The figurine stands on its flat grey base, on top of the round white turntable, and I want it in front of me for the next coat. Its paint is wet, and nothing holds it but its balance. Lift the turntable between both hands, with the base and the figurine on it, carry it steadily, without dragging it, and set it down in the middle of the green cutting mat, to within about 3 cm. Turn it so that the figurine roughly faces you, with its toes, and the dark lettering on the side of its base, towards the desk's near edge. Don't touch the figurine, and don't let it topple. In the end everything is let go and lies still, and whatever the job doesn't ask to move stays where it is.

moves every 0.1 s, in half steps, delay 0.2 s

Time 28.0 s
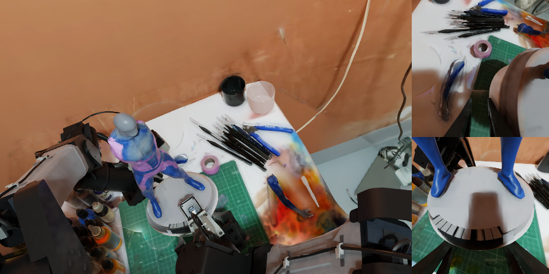C555 R464663306452557567583504556077 L444662332555579525557486419026

R468430523515522528500 L561510457488510470500
R469430525515522528500 L561510457488510470500
R470430529516520526500 L559510460488508470500
R469428531516520526500 L558508462488506470500
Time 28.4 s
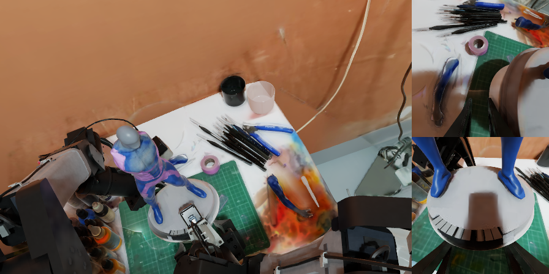C555 R464665304454557568584504554077 L445664331556580523555486417026

R468428534516518526500 L558506462488506470500
R468428534517518528500 L557504465488504470500
R469430536516516526500 L554498473489504472500
R470434538514516525500 L552494480491504471500
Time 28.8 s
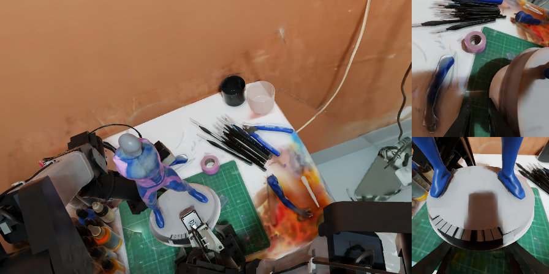C555 R464668302455557569585504552077 L445667330556580523553486416026

R471438537511514524500 L552494480488504470500
R471442537509512522500 L552494480487504471500
R473442536508512521500 L552492480487502471500
R475444535508512521500 L552490480487502471500
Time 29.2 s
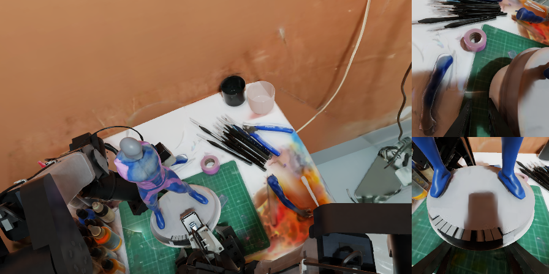C555 R464669302455557569585504552077 L445668330557580521553485416026

R475448535507510519500 L551492478487502471500
R476450533507510517500 L550494479487502471500
R476452533507510517500 L549496477485502473500
R476454533507510517500 L548498475485502473500
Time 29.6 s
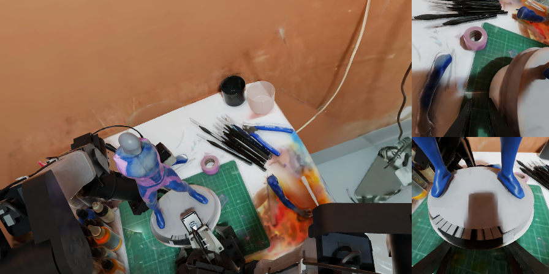C555 R464669302455558568585504552077 L445669330557580520553483417026

R478454532507510517500 L547500473484502476500
R478456532507510517500 L547502471484502476500
R478454532507510517500 L546504469484502476500
R478454532507510517500 L546504469483502479500
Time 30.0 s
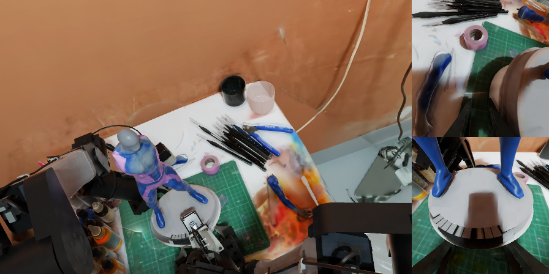C555 R464669302455558568585505552077 L445670330558580519552482417026

R478456532507510517500 L546504469483504479500
R478456532507510517500 L544504470483504479500
R478456532507510517500 L544504470485502478500
R478456532507510517500 L544504470486502480500
R478454532507510517500 L546504469486502480500
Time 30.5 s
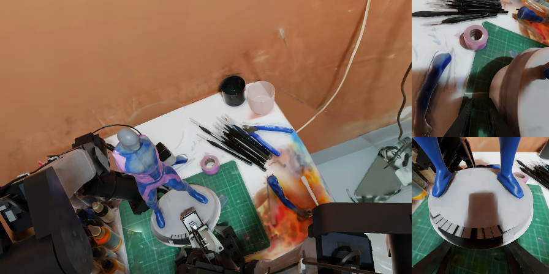C555 R464669302455558568585505552077 L445670330558579519552481417026

R478456532507510517500 L546504469485502478500
R478454532507510517500 L545504467485502478500
R478456532507510517500 L544504470486502480500
R489458526506508515500 L539504474486502482500
R499462520507508512500 L534502478487502484500
R504466516506506510500 L526500484490500487500
R507470512505506509500 L518500491494500490500
R510474509505504507500 L510496498495498493500
R511478506504504505500 L503494507499498496500
R514482503503502503504 L496490512501496497500
R517486500 L490486519504496499500
R519484495503500501510 L490484523
R525486492502500499508 L492480529
R527480487503502501508 L490476536
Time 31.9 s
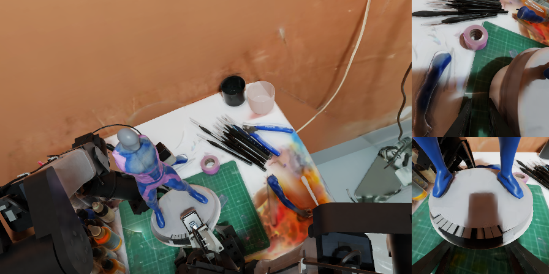C555 R464669302455558568585505552082 L445670330558579518552481417026

R528480483503502501505 L490472540
R531474480 L490466545
R533468479 L490464545504498500500
R531460481503506503500 L490460545503500501507
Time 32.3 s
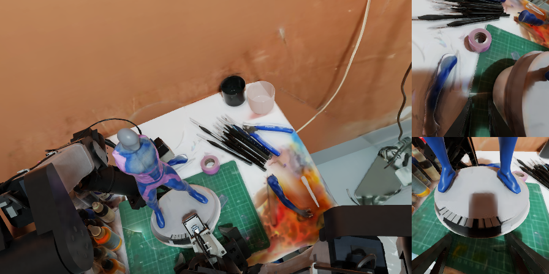C555 R465668299455559567585504553091 L444668333558579518552480417026

R530454482503506503500 L491458542503500501507
R525450486504506505500 L491458538504500500516
R515446490505506507500 L491458533504500500513
R509448496504506509500 L493464526504500500516
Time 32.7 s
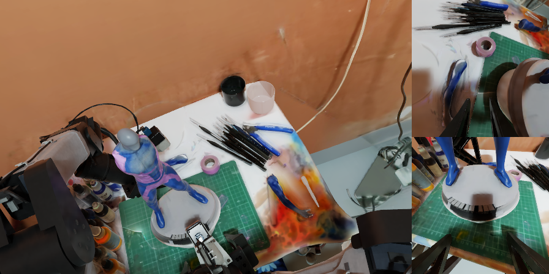C555 R469665294456561566584502554091 L443663337558580516552479417039

R503450501504506511500 L493472522505500502511
R503460503505506509500 L496480519505500502506
R503470503505504507500 L498482516507500502500
R504474505505504507500 L498482518506500500500
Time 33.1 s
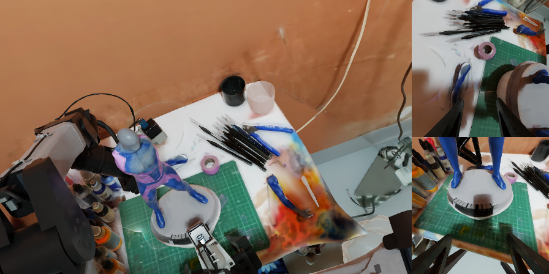C555 R470661293456561567585503553091 L442660338558580516552478417054

R505474507505504507500 L498482518506500500500
R505474507507504506500 L496482519506500500500
R505474507507504506500 L498482518506500500500
R505474507507504506500 L498484518506500500500
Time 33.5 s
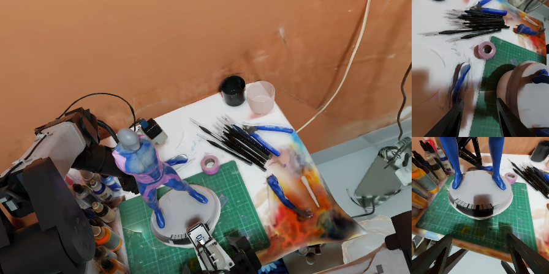C555 R470661293456560567585503552091 L442660338558580515552478417055

R505476507505504507500 L498484516506500500500
R504476505505504507500 L498484516506500500500
R504480505504502505500 L498484518506500500500
R504484505 L498484516506500500500
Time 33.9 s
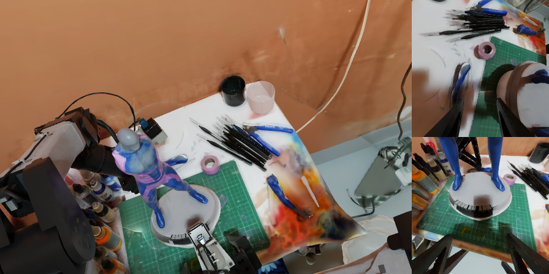C555 R470660293456559568585504552091 L442660338558580515552478417055

R506484504 L498484516506500500500
R506486504 L498484518506500500500
R506486504 L498484518506500500500
R506488504 L498484518506500500500
R506488504 L498484516506500500500
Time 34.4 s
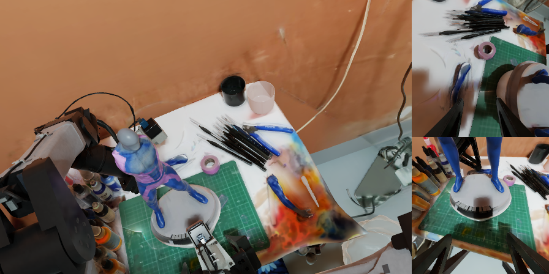C555 R469659293456559568585505552091 L442660338558580515552478417055

R506486504 L498484518506500500500
R506488504 L499488513
R506488504 L498488511
R506488504 L500488511
R506488504 L500490511
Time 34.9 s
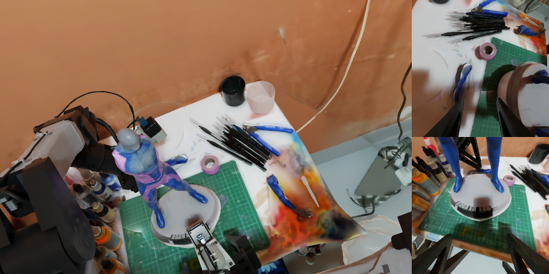C555 R469659293456559568585505552091 L442660339558580516552479417055

R506488504 L500490511
R506490504 L500488511
R505496502 L500488511
R505502502 L498490511
R504504500 L500490511
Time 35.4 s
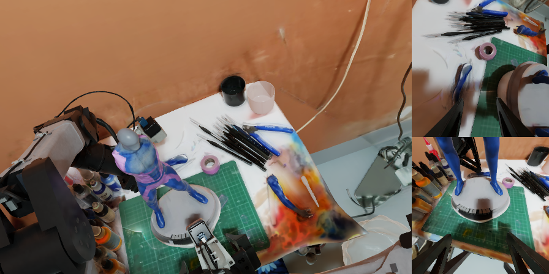C555 R469657293455557569586506551091 L442660339558580516552479417055

R506504500 L500488511
R506504500 L500490511
R504504500 L500488511
R504504500 L500488511
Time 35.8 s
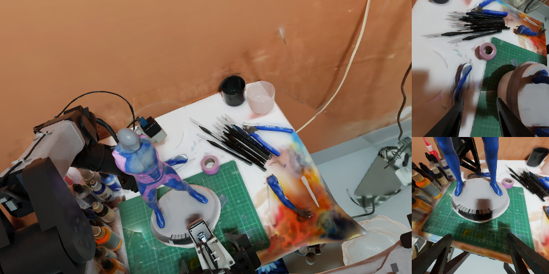C555 R469657294455557569586506551091 L442660339558580516552479417055

R504504500 L500490511
R504504500 L500488511
R506504500 L500488511
R504504500 L500490511
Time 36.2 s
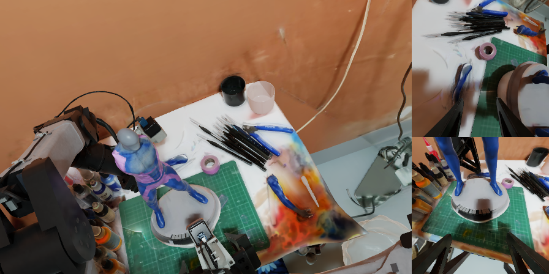C555 R469657294455557569586506551091 L442660339558580516552479417055

R504504500 L500488511
R504504500 L500490511
R504504500 L500490511
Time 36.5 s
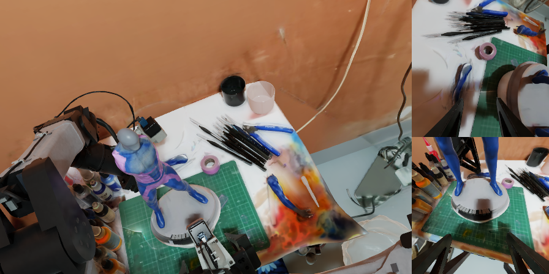C555 R469657294455557569586506551091 L442660339558580516552479417055

done
